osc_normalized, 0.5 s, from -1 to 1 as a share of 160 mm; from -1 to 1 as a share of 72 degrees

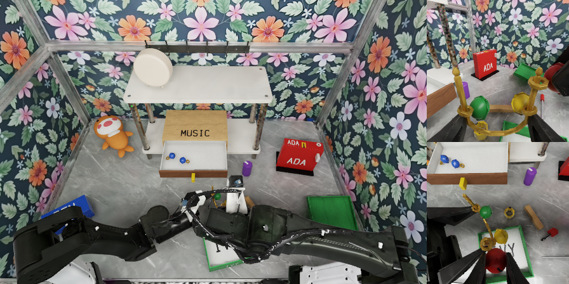R 163 -92 238, 68 13 -72, 7 -99 -11, 23. L 209 -55 186, 47 -88 -2, -88 -47 0, 68. Camera -130 -44 883, 64 -1 -76, 0 -100 1

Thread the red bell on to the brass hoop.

[0.001, -0.003, -0.002, 0.002, -0.001, 0.002, 0.74, 0.000, 0.000, 0.000, 0.000, 0.000, 0.000, -0.21]
